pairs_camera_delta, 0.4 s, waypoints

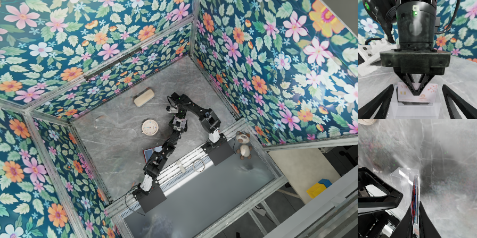R 14 -13 1355, -10 50 86, 27 -82 51, 10. L 10 5 1327, 28 -90 34, 96 28 -5, 95. Camera 1388, 0 -21 -98

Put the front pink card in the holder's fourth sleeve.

R: position x=-1 y=+2 z=-1 rotation rx=-0.2 ry=-0.2 rz=-0.2 grip=-2 | L: position x=+5 y=-13 z=+11 rotation rx=-0.4 ry=-0.2 rz=-0.1 grip=+1
